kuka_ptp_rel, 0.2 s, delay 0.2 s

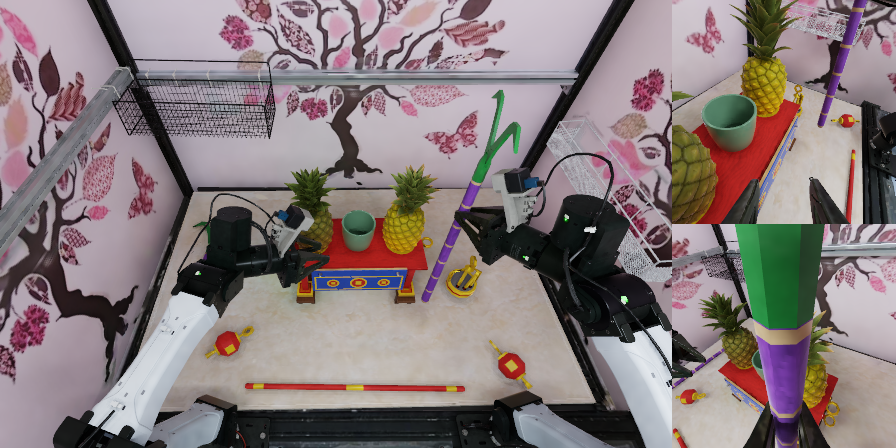R joints 14 56 78 -38 -22 2, 274 -168 424, 77 58 -26, 57 -81 -12, 17. L joints -17 66 63 -25 48 13, 272 92 313, 35 -88 -31, -90 -40 14, 37. Camera -118 65 880, 63 -1 -77, -1 -100 0

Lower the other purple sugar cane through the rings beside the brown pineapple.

R: PTP_REL {A1 -1.22, A2 2.44, A3 3.67, A4 -2.44, A5 -0.72, A6 -2.11}
R: GRIP(0.0)
L: PTP_REL {A1 2.68, A2 -0.12, A3 0.88, A4 -4.06, A5 -2.62, A6 0.94}
L: GRIP(37.9)
